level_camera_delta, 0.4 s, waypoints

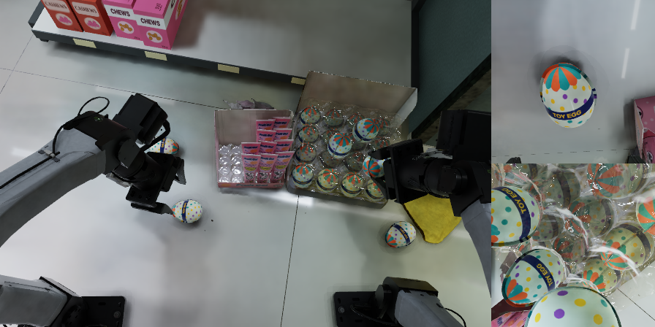R 274 620 262, -31 83 46, 23 54 -81, 47. L -121 687 218, 39 92 -11, 30 -1 95, 66. Camera 785, 3 92 39, 100 -3 0

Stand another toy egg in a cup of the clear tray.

R541485556477556562493 L500501500500500500499
